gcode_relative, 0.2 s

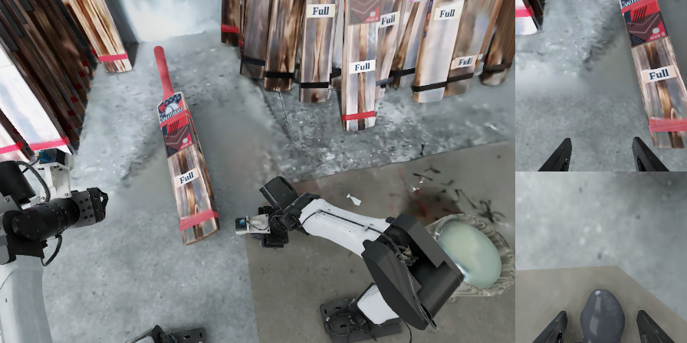R 248 -31 15, 3 44 -90, 100 -7 0, 66. L 319 333 257, 57 0 -82, 1 -100 0, 58. Camera 65 10 783, 45 -7 -89, -16 -99 0

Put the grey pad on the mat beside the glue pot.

T1 G91 G1 X0.8 Y0.6 Z0.7 A0.0 B-0.2 C-0.1 S62.4
T2 G91 G1 X0.0 Y0.0 Z0.0 A0.0 B0.0 C0.0 S57.9
